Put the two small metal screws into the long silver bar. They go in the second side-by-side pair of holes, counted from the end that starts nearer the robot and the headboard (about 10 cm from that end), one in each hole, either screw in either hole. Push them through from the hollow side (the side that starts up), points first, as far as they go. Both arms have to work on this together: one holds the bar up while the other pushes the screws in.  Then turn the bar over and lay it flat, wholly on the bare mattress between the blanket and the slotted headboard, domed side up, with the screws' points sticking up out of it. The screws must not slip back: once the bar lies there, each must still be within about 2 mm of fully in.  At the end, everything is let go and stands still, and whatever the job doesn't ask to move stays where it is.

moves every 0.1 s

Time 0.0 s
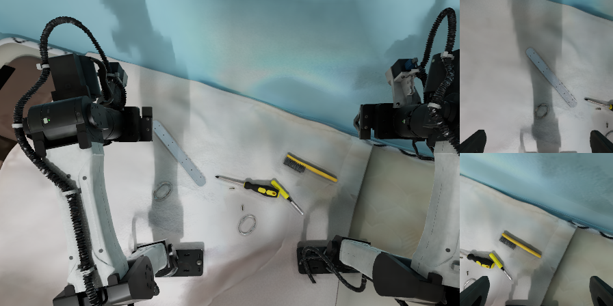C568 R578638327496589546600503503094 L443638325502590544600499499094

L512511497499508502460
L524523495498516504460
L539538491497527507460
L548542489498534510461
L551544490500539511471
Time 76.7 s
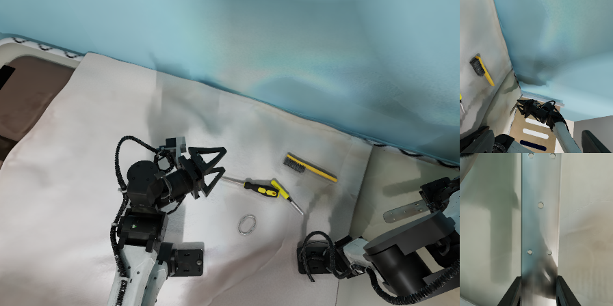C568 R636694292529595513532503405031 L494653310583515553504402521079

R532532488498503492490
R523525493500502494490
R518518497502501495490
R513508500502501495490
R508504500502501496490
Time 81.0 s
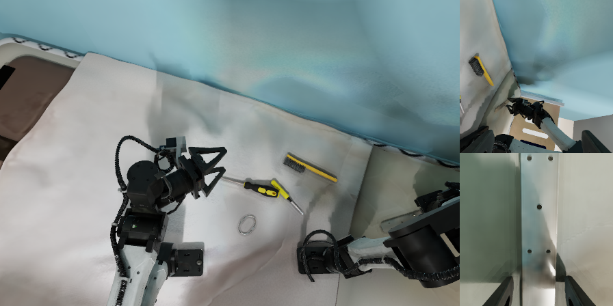C568 R643710288536593511530500405052 L494652310584515553504402521079

R489464498500499500508
R484453497
R477447495
R470449493
R470462492498500503500
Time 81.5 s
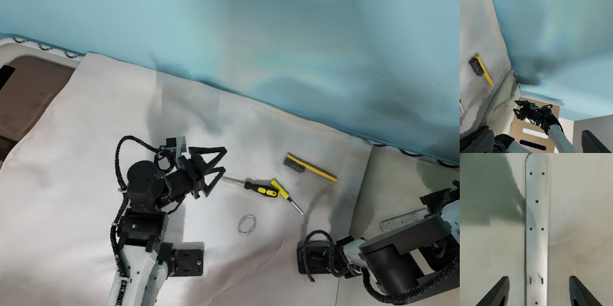C568 R639695287539591512529500404056 L494652310584515553504402521079

R473472494498499504500
R480483496498499504500
R486488498498499503500
R492488500
R495488502
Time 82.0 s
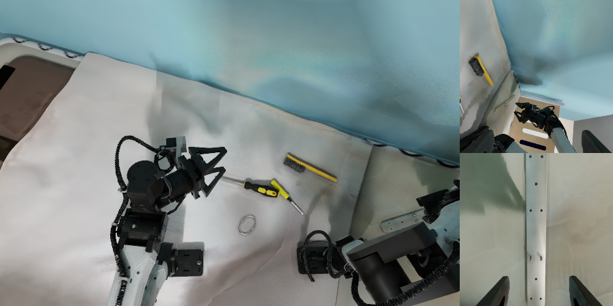C568 R634693285535593511529500404056 L494652310584515553504402521079

R496487502
R497487503
R498488502
R499493500
R498498499
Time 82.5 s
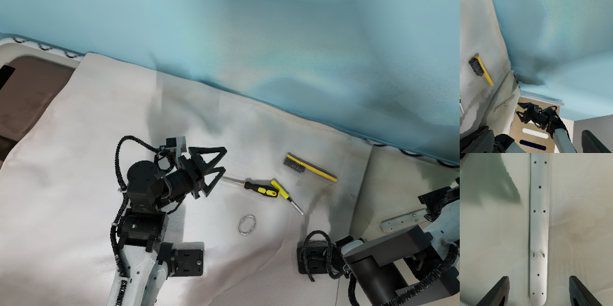C568 R633689286536593512530500405056 L494652310584515553504402521079

hold
hold
hold
R502500499
R502499499
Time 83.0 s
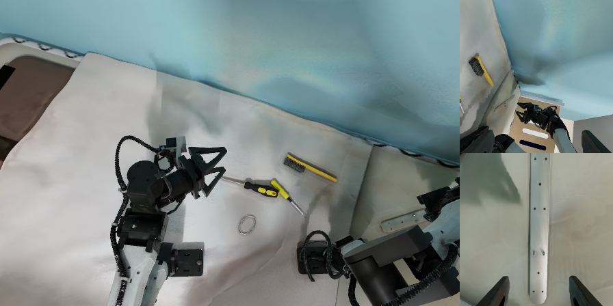C568 R632689286535593511530500405056 L494652310584515553504402521079

hold
hold
hold
hold
hold
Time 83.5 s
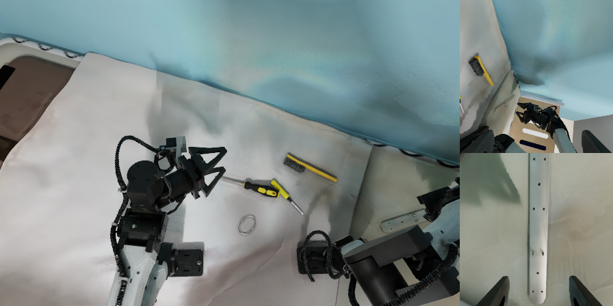C568 R633689285535593511530500405056 L494652310584515553504402521079

hold
hold
hold
hold
hold
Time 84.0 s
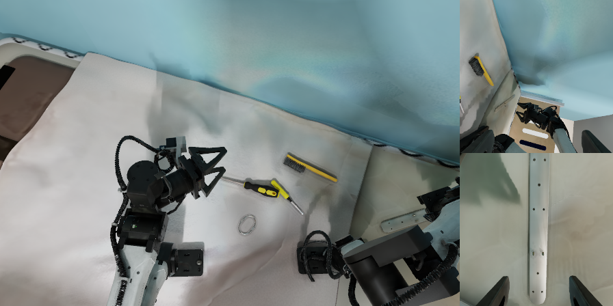C568 R633689285535593511530500405056 L494652310584515553504402521079

done
